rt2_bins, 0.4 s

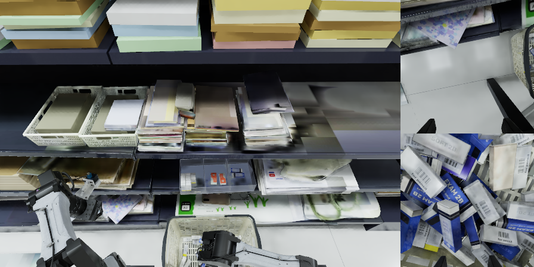R 85 -79 -343, 17 1 -99, 35 -93 5, 39. L 192 430 125, 21 -5 -98, -18 -98 1, 63. Camera -83 35 882, 65 0 -76, 0 -100 0

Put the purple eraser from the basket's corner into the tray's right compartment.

0 141 118 136 110 145 225 120 128 128 128 128 128 128 89
